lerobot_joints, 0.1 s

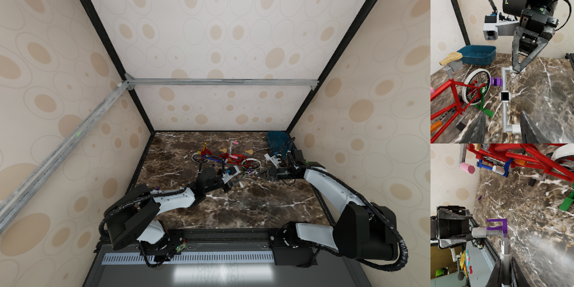R joints -3 77 49 -47 -59 -5, 255 -174 174, 17 85 -49, 27 -52 -81, 12. L joints -50 88 35 41 17 9, 243 -59 187, 38 -91 -20, -93 -36 -9, 38. Camera -55 63 793, 65 -1 -76, -1 -100 1
{"right_j1.pos": -2.7, "right_j2.pos": 77.2, "right_j3.pos": 49.1, "right_j4.pos": -47.1, "right_j5.pos": -59.1, "right_j6.pos": -4.7, "right_grip.pos": 13, "left_j1.pos": -50.0, "left_j2.pos": 87.9, "left_j3.pos": 34.5, "left_j4.pos": 41.2, "left_j5.pos": 17.4, "left_j6.pos": 9.5, "left_grip.pos": 41}

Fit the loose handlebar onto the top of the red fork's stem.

{"right_j1.pos": -2.7, "right_j2.pos": 77.2, "right_j3.pos": 49.1, "right_j4.pos": -47.1, "right_j5.pos": -59.2, "right_j6.pos": -4.7, "right_grip.pos": 0, "left_j1.pos": -49.9, "left_j2.pos": 88.0, "left_j3.pos": 34.5, "left_j4.pos": 40.2, "left_j5.pos": 18.3, "left_j6.pos": 9.6, "left_grip.pos": 42}
